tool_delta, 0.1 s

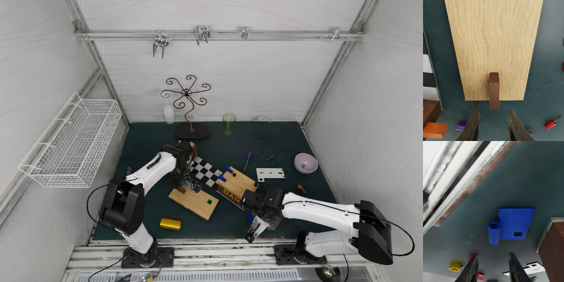R 231 817 265, 17 97 19, -75 0 67, 34. L -139 794 408, -5 100 3, -50 0 -87, 31. Camera 887, 1 76 65, 100 -1 0

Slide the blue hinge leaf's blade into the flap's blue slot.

R501501509499500500499 L498499510500500499501
